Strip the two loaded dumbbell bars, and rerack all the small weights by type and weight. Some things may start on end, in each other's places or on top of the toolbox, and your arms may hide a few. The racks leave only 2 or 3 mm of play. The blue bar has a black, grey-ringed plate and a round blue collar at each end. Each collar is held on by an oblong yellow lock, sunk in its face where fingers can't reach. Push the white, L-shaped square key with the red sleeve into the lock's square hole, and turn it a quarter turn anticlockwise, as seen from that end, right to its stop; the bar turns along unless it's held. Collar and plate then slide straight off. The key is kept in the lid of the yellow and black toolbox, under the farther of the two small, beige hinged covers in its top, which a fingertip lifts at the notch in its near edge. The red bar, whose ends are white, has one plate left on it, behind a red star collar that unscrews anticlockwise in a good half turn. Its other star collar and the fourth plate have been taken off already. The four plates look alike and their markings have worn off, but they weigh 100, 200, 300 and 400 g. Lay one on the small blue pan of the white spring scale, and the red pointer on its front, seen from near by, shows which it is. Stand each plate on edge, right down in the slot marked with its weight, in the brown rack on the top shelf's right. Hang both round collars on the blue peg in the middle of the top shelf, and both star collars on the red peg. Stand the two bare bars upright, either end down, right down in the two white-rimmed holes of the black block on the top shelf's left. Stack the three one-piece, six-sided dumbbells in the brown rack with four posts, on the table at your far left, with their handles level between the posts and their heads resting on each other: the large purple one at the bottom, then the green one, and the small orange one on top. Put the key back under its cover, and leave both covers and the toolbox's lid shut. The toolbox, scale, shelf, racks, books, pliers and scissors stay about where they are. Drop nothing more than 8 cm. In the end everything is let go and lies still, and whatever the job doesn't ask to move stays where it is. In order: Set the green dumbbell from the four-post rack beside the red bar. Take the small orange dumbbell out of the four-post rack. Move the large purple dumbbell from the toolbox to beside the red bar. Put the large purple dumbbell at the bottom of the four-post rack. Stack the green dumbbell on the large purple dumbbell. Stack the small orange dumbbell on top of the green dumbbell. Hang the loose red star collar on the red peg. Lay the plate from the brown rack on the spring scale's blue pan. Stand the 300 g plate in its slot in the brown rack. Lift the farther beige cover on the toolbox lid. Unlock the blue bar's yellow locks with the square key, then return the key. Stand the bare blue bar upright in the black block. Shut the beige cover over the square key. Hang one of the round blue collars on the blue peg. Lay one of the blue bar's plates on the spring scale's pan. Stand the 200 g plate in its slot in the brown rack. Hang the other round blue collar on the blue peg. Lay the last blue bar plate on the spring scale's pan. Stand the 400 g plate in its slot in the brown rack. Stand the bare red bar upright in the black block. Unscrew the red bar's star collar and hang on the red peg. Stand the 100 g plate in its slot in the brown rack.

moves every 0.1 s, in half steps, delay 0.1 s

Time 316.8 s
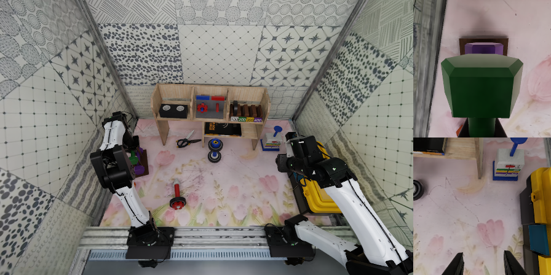C551 R586651347500579562600499501042 L406689382494599510596502529019

L497500503506500500490
L497496503506500500490
L499498503
L499500503
